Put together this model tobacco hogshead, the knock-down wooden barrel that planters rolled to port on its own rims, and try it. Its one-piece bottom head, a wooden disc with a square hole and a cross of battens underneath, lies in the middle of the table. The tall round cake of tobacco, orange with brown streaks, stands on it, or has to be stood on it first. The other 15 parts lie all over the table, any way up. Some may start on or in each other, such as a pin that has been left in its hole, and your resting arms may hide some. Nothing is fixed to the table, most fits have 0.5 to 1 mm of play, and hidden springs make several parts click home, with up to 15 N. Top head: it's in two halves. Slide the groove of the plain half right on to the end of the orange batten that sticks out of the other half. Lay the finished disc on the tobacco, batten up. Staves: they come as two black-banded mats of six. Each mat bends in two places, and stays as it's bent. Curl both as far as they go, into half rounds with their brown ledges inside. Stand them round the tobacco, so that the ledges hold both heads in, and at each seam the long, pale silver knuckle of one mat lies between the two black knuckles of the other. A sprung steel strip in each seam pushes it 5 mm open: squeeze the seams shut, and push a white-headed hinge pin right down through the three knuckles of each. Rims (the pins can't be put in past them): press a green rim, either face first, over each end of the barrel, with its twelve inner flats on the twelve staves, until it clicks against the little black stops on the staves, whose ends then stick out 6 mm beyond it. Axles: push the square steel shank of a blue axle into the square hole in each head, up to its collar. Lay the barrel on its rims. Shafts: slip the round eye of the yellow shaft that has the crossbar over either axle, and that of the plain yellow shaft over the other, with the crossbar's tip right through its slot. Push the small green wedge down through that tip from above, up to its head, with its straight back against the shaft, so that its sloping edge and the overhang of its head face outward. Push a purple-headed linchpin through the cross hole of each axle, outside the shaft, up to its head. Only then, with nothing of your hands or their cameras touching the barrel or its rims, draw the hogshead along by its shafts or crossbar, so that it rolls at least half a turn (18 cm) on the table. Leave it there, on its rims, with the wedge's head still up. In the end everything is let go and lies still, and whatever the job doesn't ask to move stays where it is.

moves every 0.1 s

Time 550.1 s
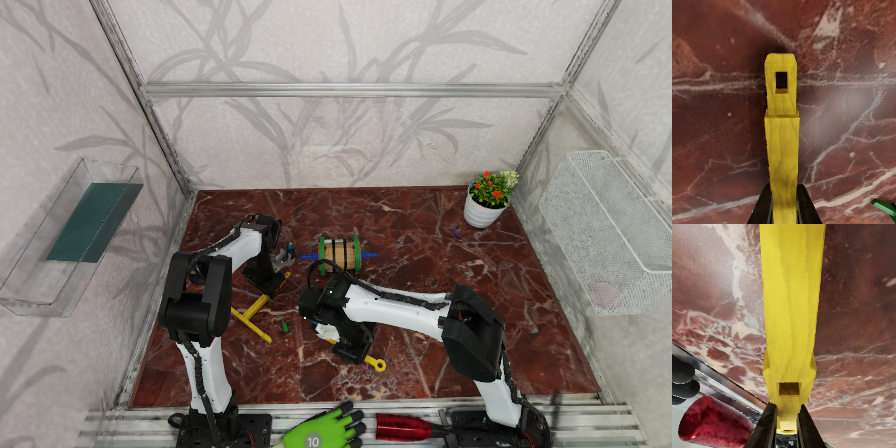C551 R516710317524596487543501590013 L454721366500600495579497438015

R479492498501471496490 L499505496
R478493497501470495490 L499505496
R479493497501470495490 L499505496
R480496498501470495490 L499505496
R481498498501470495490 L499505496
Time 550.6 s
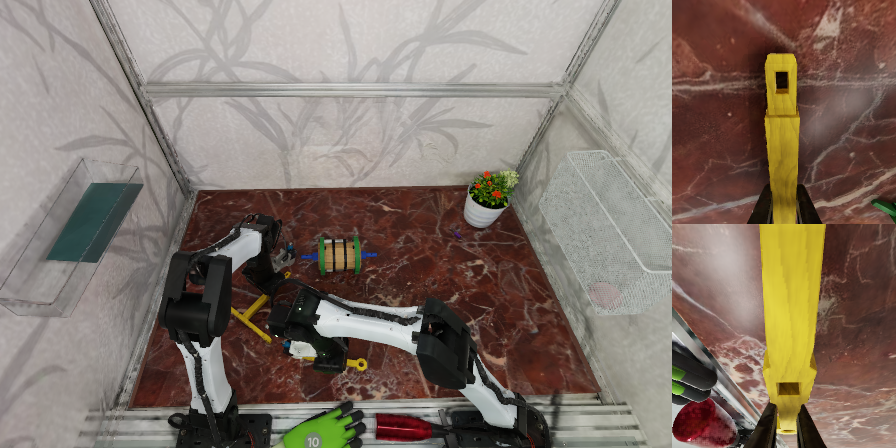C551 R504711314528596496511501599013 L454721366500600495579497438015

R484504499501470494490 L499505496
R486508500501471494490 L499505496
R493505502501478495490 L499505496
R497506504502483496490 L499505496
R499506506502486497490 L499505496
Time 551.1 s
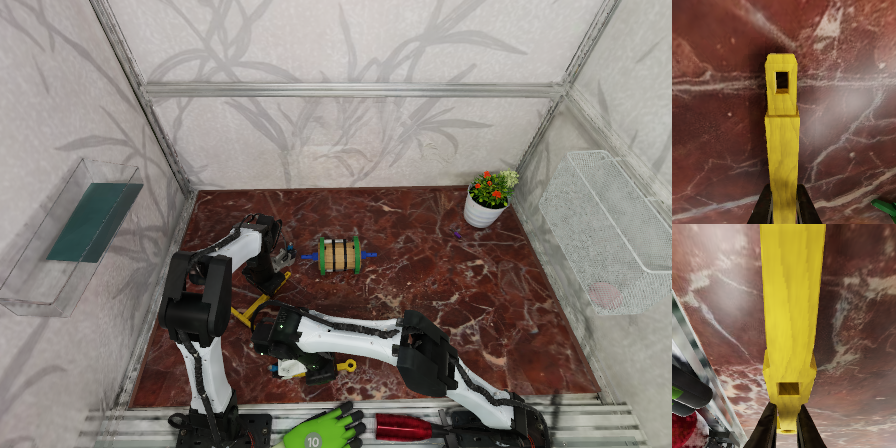C551 R499715312532595502485503599013 L454721366500600495579497439015

R498508506502488498490 L499505496
R497510504502489498490 L499505496
R498510504502492498490 L499505496
R500510504502494498490 L499505496
R502509504502495498490 L499505496
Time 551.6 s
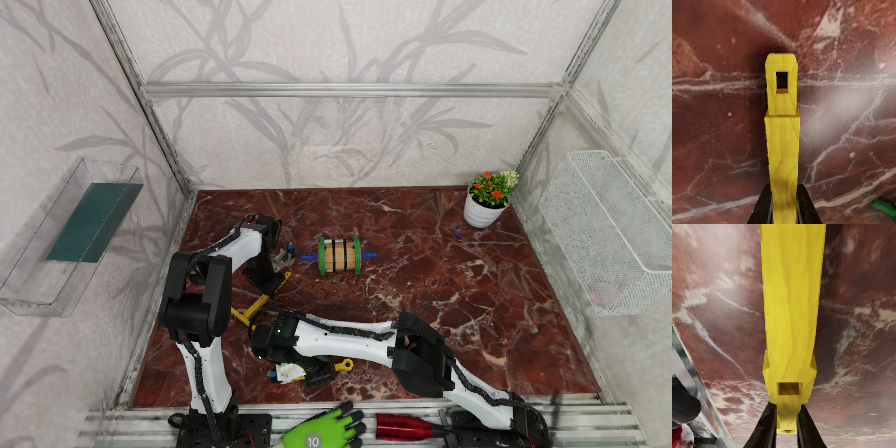C551 R498719312532595505478503598013 L454721366500600495579497439015

R502510504502496498490 L499505496
R502510504502496499490 L499505496
R501507504503496499490 L499505496
R502504504503497499490 L499505496
R500500504503497499490 L499505496
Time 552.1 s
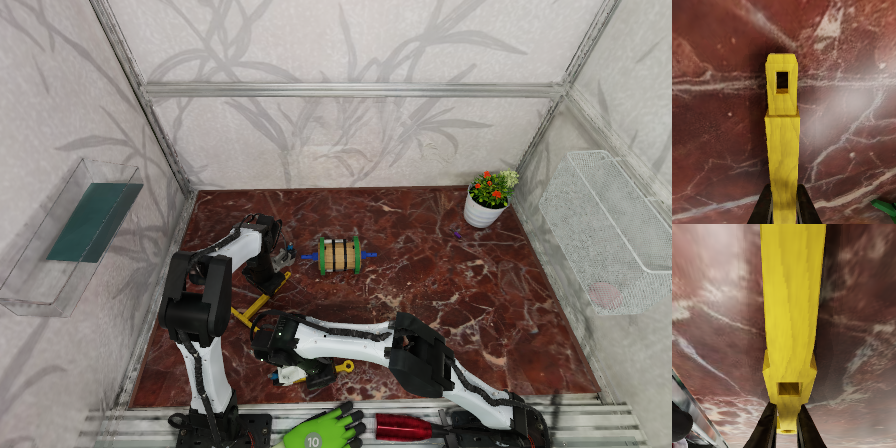C551 R498722312532595505477503597013 L454721366500600495579497439015

R501500504502497499490 L499505496
R500500504502497499521 L499505496
R500500504502497499521 L499505496
R501500503502497499516 L499505496
R501499502 L499505496
L499505496
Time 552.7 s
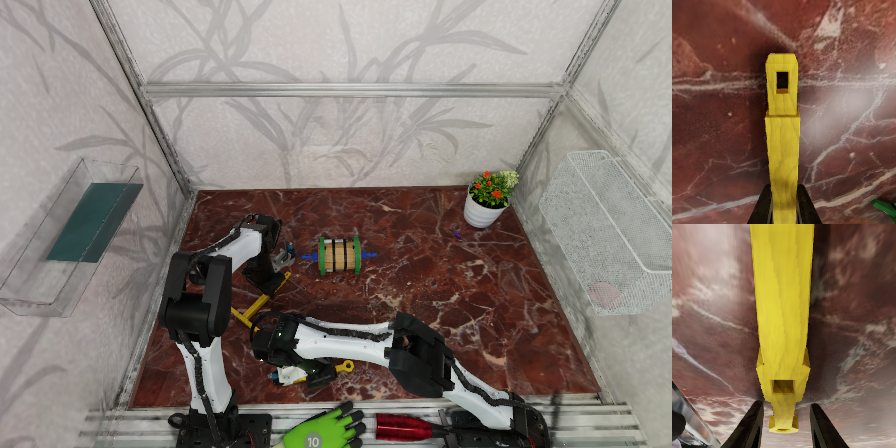C551 R498721313532594507475501597032 L454721366500600495579497439015

L499505496
L499505496
L499505496
L499505496
L499505496
L499505496
L499505496
L499505496
L499505496
R503489500501502500500 L499505496
R505478501503503501500 L499505496
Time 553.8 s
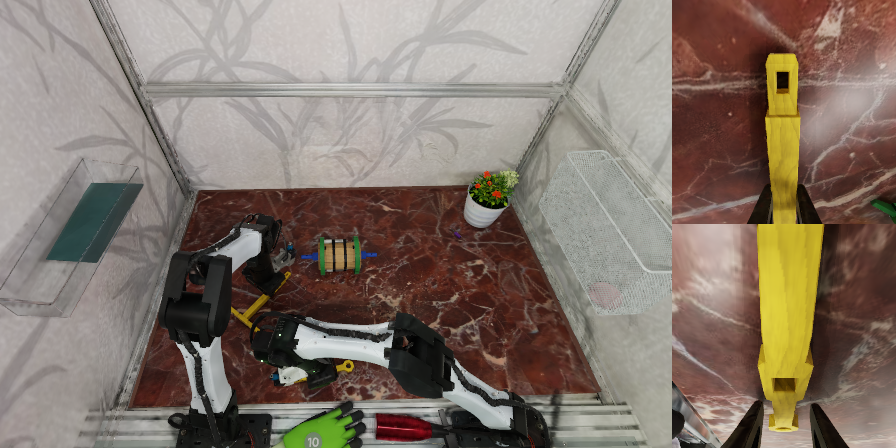C551 R499721313533594508474501597032 L454721366500600495579497439015

R507472504509507505500 L499505496
R506466506515511509500 L499505496
R506462508519514513500 L501493496500498501490
R501461511521516517500 L502481496501496502490
R501466514522518519500 L507471498504489503490
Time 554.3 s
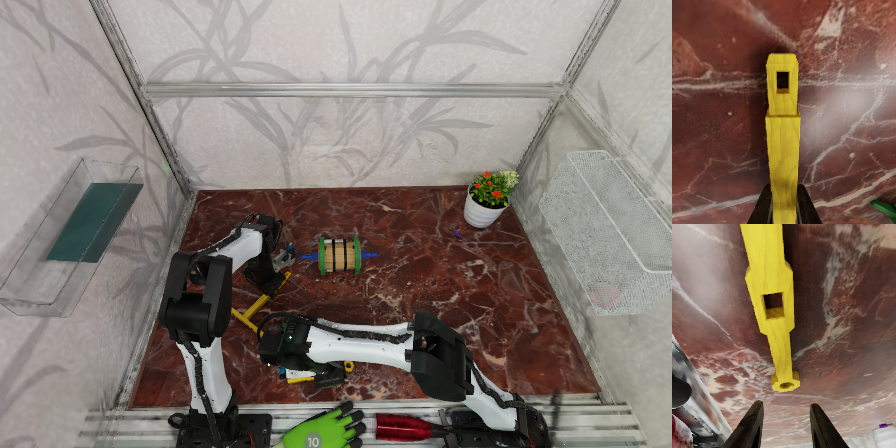C551 R504713314530593518485486598032 L454721365499600495580498440015

R501470516522519519500 L511461501507483504490
R501472518522519520500 L516453505512478504490
R500472519522519520500 L519448511515475503490
R501472520522519521494 L521451513517473502490
R501472520522519522494 L523455513517471501490
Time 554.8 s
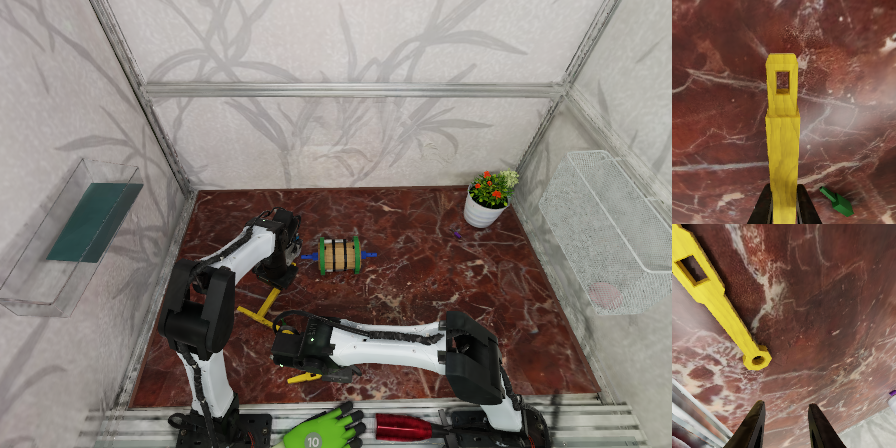C551 R508706318522591534507464593028 L462711365494600503591507458015

R502473521522519523500 L523458512517471500490
R501473521522519523500 L524458513517471499490
R502473522522519524500 L524457515518471497490
R502473524522520524500 L524456515519471496490
R503472523522520525500 L523456515520471494490
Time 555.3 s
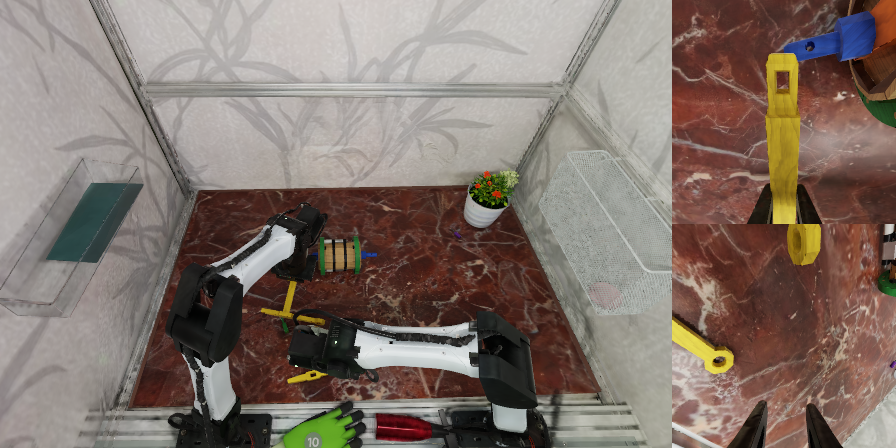C551 R513701323516585549531448580027 L473703367490598515598512487015

R503471524522520526500 L523456514520471493490
R504471524522520526500 L523455514520471492490
R504471524521520526500 L523454515520472491490
R503471523521520527500 L523455515520472490490
R505471523521520527500 L522457514520473489490
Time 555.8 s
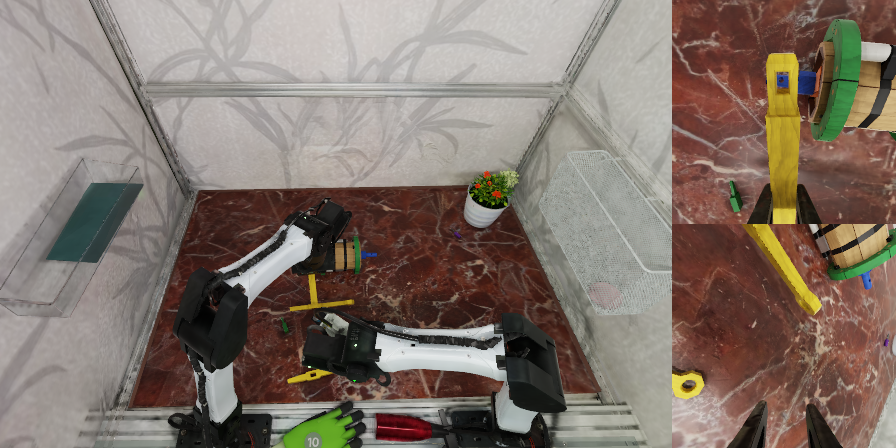C551 R517695328511577563555443561027 L484694370490595529598505517015

R506470524522520527500 L522459514519473488490
R507469525522520528500 L522460514518473487490
R515472520521519528500 L522460515518474486490
R524474515521518529500 L522463515517474486490
R531476512521518530500 L522468514516475485490
